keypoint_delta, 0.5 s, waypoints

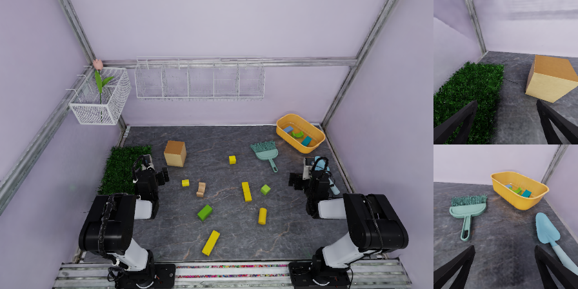R 379 809 515, 7 42 90, 100 -7 -4, 92. L -286 780 517, -24 33 92, 97 4 24, 92. Camera 878, 0 77 64, 100 0 0

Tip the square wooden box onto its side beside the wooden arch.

L524537502589458475584465556
